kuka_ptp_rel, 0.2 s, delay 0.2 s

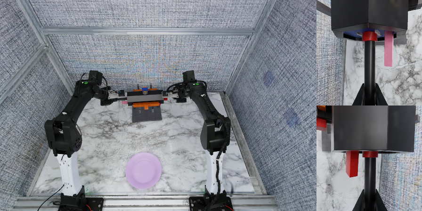R joints 10 126 120 -46 -21 -86, 549 -151 182, 51 45 -74, 80 7 59, 14. L joints -6 123 119 -56 19 79, 519 197 183, 44 -38 -81, -89 -8 -45, 14. Camera -126 -51 887, 65 -1 -76, -1 -100 1

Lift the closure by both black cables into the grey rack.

R: PTP_REL {A1 0.01, A2 0.10, A3 0.09, A4 0.06, A5 -0.10, A6 0.09}
R: GRIP(0.0)
L: GRIP(0.0)
